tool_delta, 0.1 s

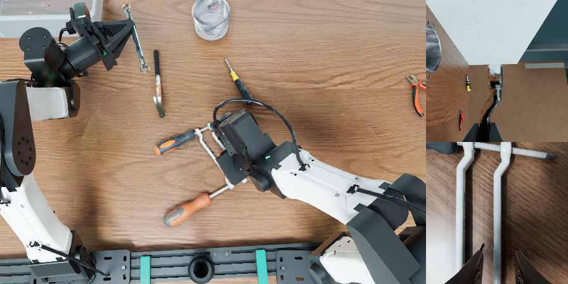R 31 809 260, -27 89 37, 82 1 58, 25. L -184 657 494, 79 0 61, -1 -100 0, 8. Camera 841, -1 94 34, 100 2 0

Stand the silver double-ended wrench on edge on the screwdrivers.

R567497463518509510501 L500500500500500500492
